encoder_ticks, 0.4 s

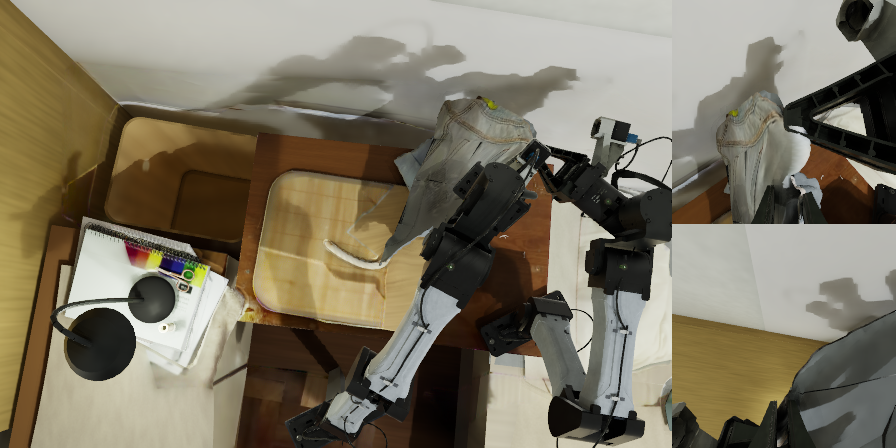R joints -35 51 55 -4 -58 78, 292 -258 410, 92 40 0, 8 -19 -98, 9. L joints -54 118 145 -65 10 8, 282 -210 387, 32 -74 -59, -92 -39 -1, 19. Camera 208 132 1248, 14 -7 -99, -43 -90 0
1654,2626,2675,1997,1389,2939,9,1431,3386,3701,1310,2164,2145,19

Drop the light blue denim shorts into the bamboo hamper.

1652,2628,2678,2001,1381,2939,0,1437,3388,3709,1300,2167,2134,0
